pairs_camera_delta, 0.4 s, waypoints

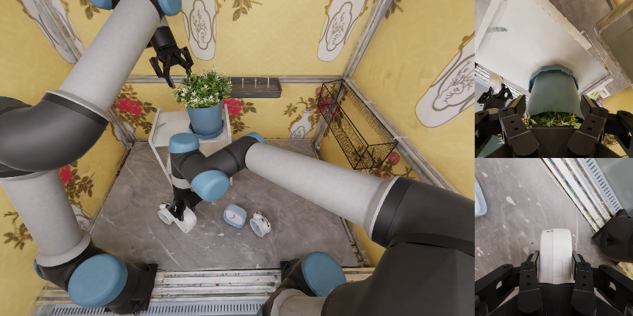R -179 193 624, -14 81 57, -63 37 -69, 37. L -198 -274 632, 32 81 50, 67 -56 48, 70. Camera 799, 1 -65 -76

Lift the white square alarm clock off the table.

R: position x=-13 y=-76 z=-64 rotation rx=+4.6 ry=-10.2 rz=-4.0 grip=-37 | L: position x=+0 y=+0 z=+0 rotation rx=-0.1 ry=+0.0 rz=+0.0 grip=+1
